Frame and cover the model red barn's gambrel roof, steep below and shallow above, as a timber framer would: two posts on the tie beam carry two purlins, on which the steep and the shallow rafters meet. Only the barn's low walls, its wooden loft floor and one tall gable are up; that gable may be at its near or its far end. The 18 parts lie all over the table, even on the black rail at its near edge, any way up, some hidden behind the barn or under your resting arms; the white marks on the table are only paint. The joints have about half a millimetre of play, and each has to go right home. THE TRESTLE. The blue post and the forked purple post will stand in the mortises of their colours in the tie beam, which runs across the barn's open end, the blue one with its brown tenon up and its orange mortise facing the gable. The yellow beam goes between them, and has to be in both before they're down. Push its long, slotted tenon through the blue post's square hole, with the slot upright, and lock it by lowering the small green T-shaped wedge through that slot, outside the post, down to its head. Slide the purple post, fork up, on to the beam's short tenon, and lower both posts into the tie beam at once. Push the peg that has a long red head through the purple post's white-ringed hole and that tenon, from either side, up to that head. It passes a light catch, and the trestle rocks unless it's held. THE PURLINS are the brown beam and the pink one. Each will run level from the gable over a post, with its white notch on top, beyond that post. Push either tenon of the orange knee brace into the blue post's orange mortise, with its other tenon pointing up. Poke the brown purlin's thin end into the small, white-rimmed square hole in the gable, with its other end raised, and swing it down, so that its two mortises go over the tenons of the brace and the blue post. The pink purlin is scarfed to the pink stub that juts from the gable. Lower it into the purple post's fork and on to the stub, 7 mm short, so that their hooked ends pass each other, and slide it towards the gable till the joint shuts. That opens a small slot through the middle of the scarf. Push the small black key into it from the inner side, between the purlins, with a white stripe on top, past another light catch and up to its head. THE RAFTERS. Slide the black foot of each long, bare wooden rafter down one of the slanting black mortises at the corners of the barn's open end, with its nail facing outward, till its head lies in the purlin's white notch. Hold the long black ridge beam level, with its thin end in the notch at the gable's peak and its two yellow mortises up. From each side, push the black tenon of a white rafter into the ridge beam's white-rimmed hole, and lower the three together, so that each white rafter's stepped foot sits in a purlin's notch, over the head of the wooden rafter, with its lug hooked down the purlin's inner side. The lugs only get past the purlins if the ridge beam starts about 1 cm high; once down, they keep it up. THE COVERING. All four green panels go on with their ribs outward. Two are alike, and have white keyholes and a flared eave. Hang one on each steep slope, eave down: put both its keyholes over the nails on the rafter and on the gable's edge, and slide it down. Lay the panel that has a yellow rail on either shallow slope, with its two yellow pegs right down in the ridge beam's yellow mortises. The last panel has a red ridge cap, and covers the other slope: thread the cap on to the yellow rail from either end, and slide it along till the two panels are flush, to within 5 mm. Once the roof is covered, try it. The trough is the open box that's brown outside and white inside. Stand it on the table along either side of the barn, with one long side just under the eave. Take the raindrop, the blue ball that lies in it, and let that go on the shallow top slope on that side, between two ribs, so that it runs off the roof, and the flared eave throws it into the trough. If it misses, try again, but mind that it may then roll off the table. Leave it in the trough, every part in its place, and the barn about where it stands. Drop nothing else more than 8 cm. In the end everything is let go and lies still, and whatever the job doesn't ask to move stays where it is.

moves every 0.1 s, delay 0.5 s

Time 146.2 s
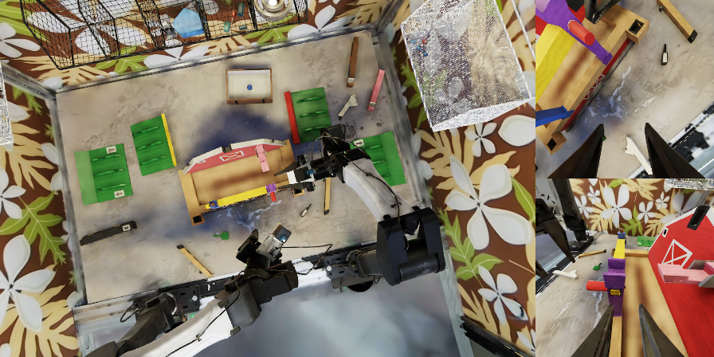C585 R506687265407526473471494596031 L495692225510585551579524444053

R520501517490523484500 L469505496491524511500
R520503520489524483500 L468505496491525511500
R521505520489525483500 L467505497490525511500
R521505521489526483500 L466506497490525511500
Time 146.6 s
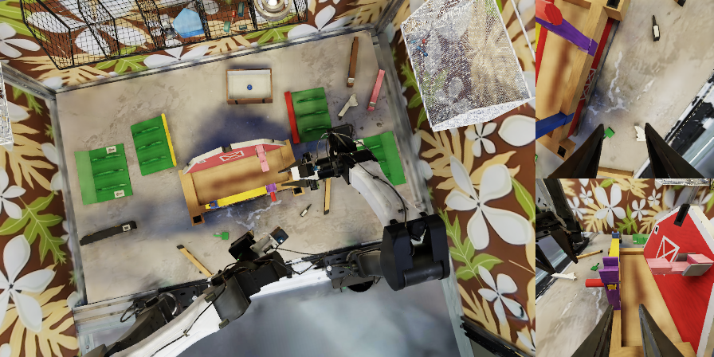C585 R509685268406528480479498598031 L490694224513592538563522426053

R522505521489526483500 L465506497490525511500
R523504522489527483500 L466506497490525511500
R519506516491520486500 L474505498493519509500
R514506511494514490500 L476505499493518508500
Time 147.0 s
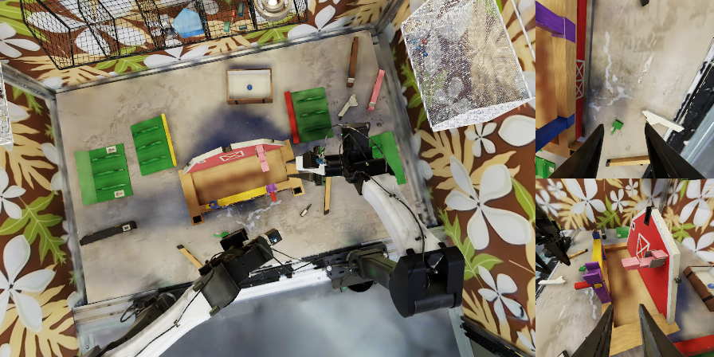C585 R513680274408538498498502600031 L483696223512596524544516412053

R510508504495509493500 L477504500493517508500
R508509500496506495500 L477503503493516508500
R507508499497504496500 L481504502495513506500
R506507498497503496500 L486505502497510505500
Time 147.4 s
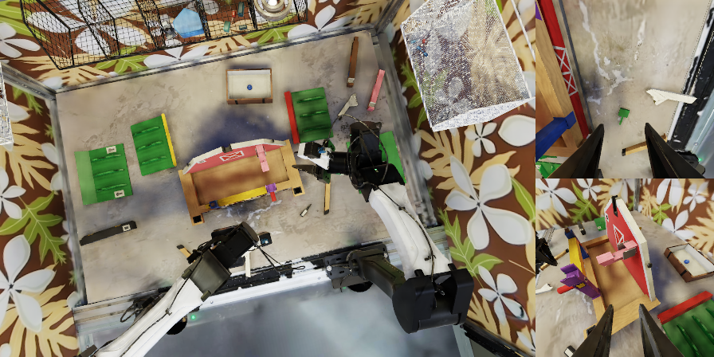C585 R517678280414550514521507598031 L474698222507599510523509403053

R505506498498503497500 L488506501498507504500
R503504498498502498500 L488509501499505504500
R502503498 L488510501499504504500
R501504497 L487511501499504504500
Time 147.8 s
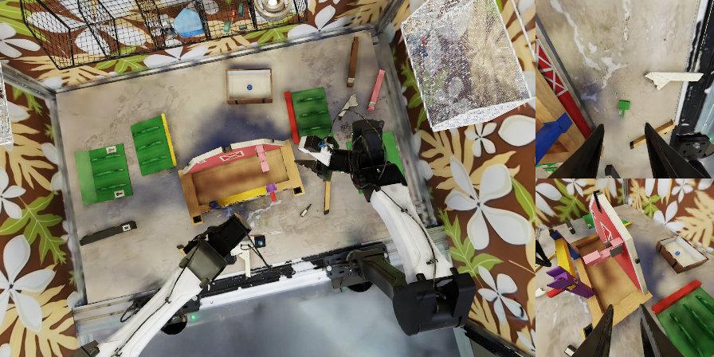C585 R519678283418554519528509596031 L469700222503600502509502400053

R500504498 L488510501499503503500
R500503498 L489508502499502503500
R500502499 L491505501
L492504501
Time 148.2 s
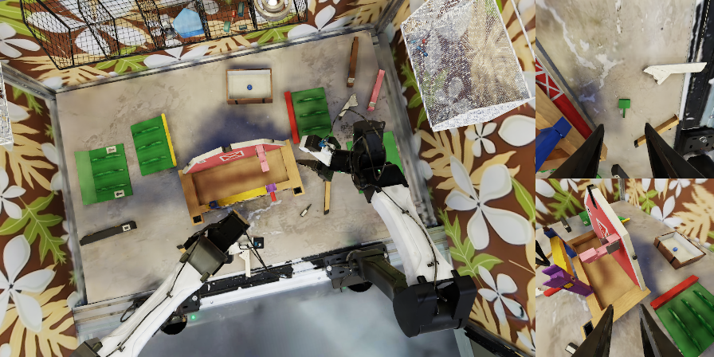C585 R520679283420556521531509595031 L468701222501600500502500400053

L492503501
L492503501
L492503501
L494503500
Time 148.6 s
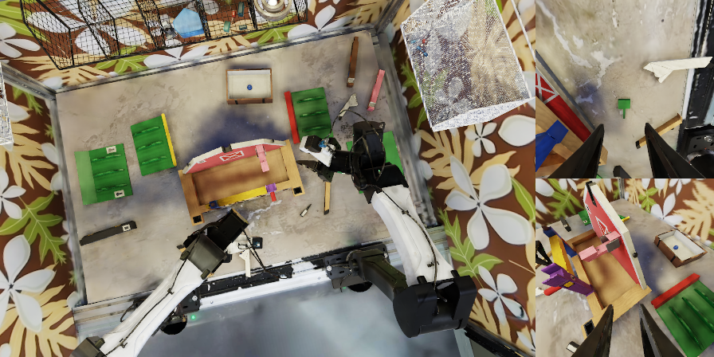C585 R520680283420557520531510595031 L467703222501600498499498400053

L495502501
L497501501
L498500501
hold
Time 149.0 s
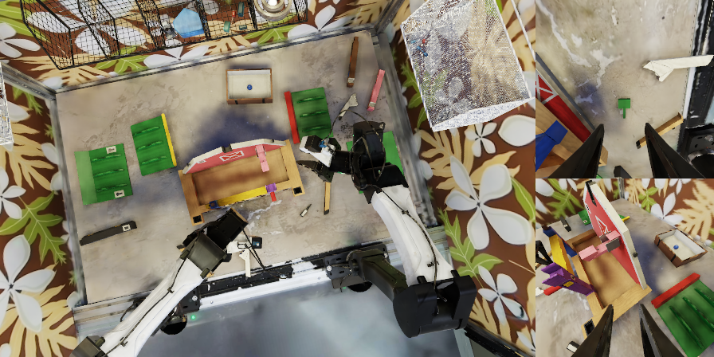C585 R521680283420557520531510594031 L466703222500600498499498400053

hold
hold
hold
L500509499
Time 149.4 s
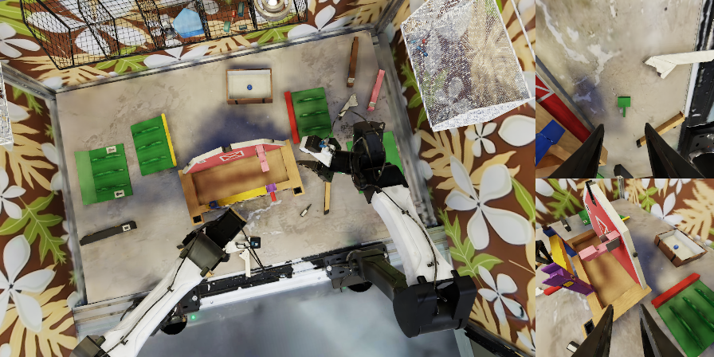C585 R521680283420557520531510594031 L465704222499600498498498400053

L500518498501500501500
L501517499
L503517501
L505514504
L505515503
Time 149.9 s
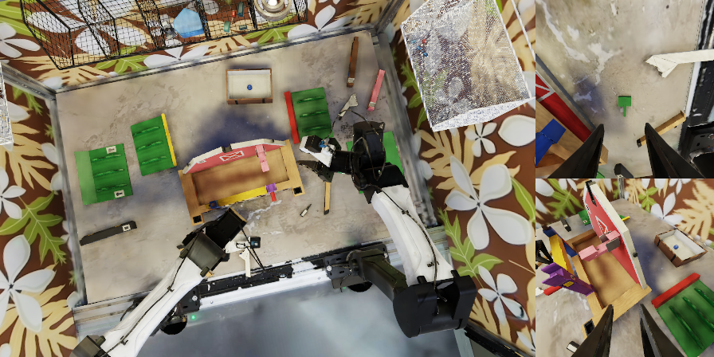C585 R521680283420557520531510594031 L465704222498600498498498400053

L505511502
L505509503
L505507503
L504508502
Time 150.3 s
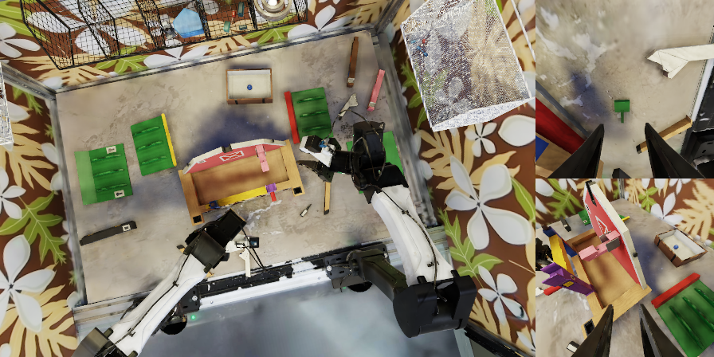C585 R521680283420557520531510594031 L463710221496600497498497400053

L503509501
L503510501
L504509501
L504506502
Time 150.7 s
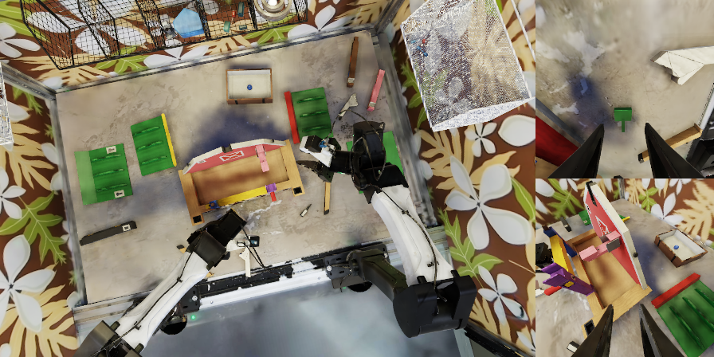C585 R520680282420557520531510595031 L463713222496600498498498400053

L504502502
L504500502
L504500501
L504500501
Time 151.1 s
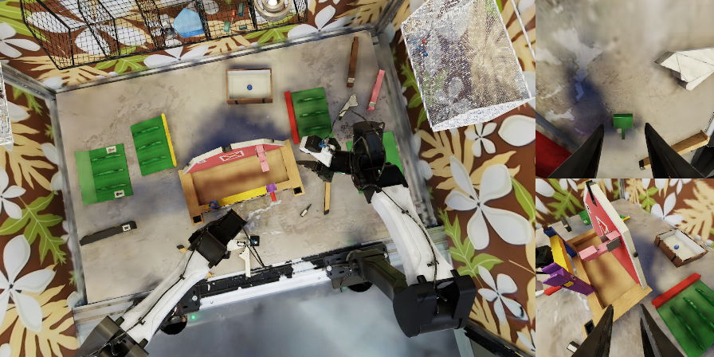C585 R520680282420557520531510595031 L463716222496600498498498400053

L504500501
L503500501
L503500501
L503500501501500500460
L504500501501500500460
L503500501501500500465
L503500501501500499478
L503500501501499499478
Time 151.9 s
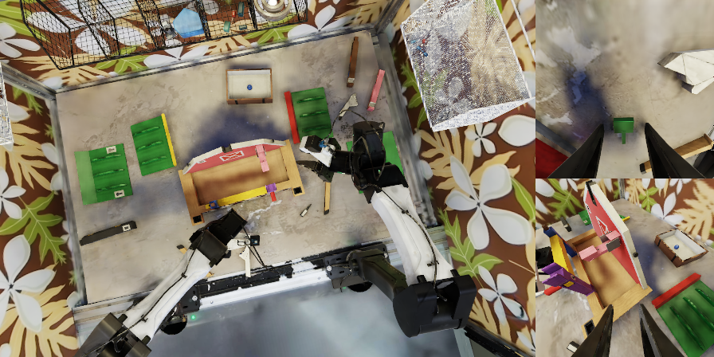C585 R520680282420557520531510595031 L463717222496600498498498400053

L503500501500499499478
L503500500
L502500500
L502500500
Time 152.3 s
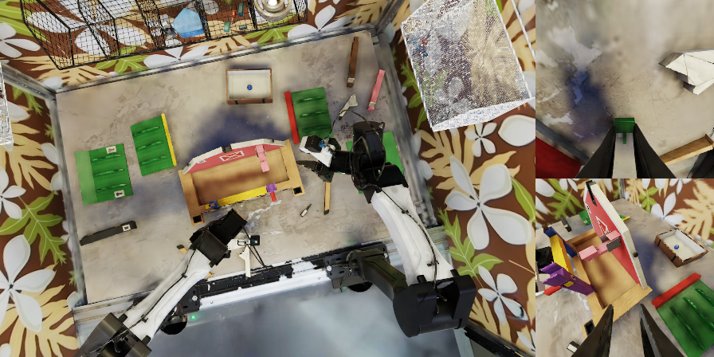C585 R520680282420557520531510595031 L463717222496600499498499400023

hold
hold
L502492500
L502485500
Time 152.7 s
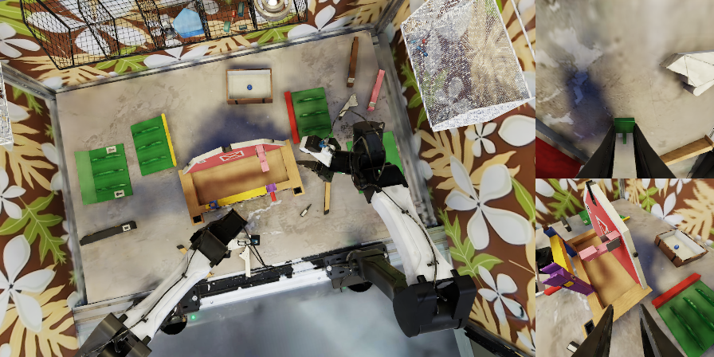C585 R520680282420557520531510595031 L464717222496600499499499400023

L500474499501498497490
L497465497501496495490
L493461493502492489490
L491462491502488484490
L490469492502485481490
L489477489500484480490
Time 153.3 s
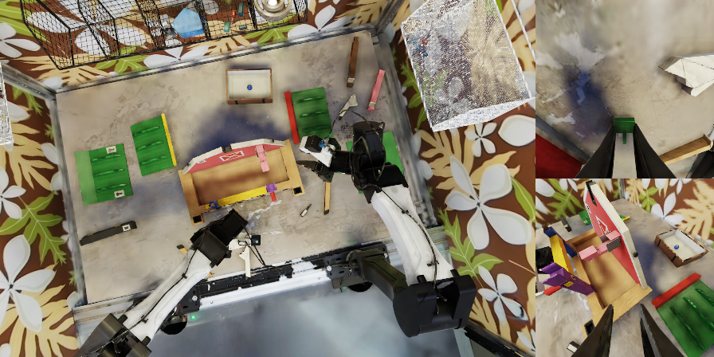C585 R520680282420557520531510595031 L464716222497600499499499400023

L493481491500485479490
L496481494501485477490
L500480498503486475490
L501480500504487474490
